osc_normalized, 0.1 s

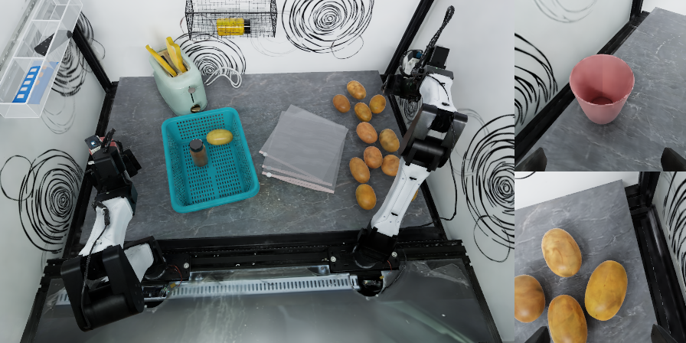R 540 -497 137, 64 6 -76, -15 -97 -20, 77. L 285 432 137, 72 48 -50, 56 -83 0, 83. Camera -198 27 901, 49 -3 -87, -5 -100 1

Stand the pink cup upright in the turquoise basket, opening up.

[0.000, 0.000, 0.000, 0.000, 0.000, 0.000, -0.69, 0.050, 0.030, -0.063, -0.010, 0.026, 0.032, -1.00]
